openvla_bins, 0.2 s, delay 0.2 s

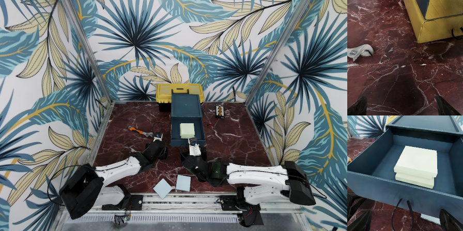R 83 169 754, -22 -43 87, 97 -20 15, 83. L -86 190 870, 16 -14 98, 97 20 -13, 83. Camera 877, 2 -64 -77

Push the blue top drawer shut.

131 100 151 127 140 144 223 128 128 128 128 128 128 223
